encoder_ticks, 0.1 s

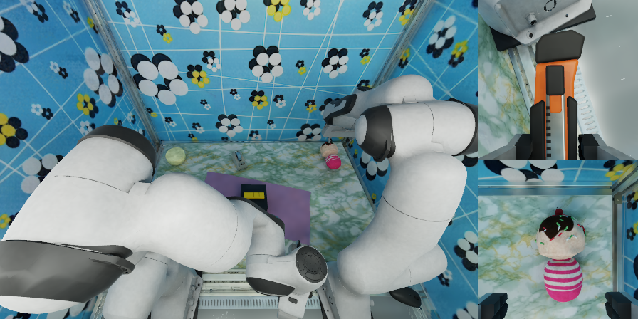R joints 12 23 -25 -115 13 136 24, 589 -431 173, 0 0 -100, 0 -100 0, 78. L joints -98 -5 5 -159 3 154 58, -19 -81 141, 1 0 -100, -95 32 -1, 32. Camera -114 66 881, 63 1 -77, 0 -100 -1
2180,2307,1766,735,2197,3591,2323,78,934,1990,2107,241,2078,3797,2713,32

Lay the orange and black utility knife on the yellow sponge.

2180,2307,1766,735,2197,3591,2322,78,930,1969,2111,246,2061,3773,2729,27
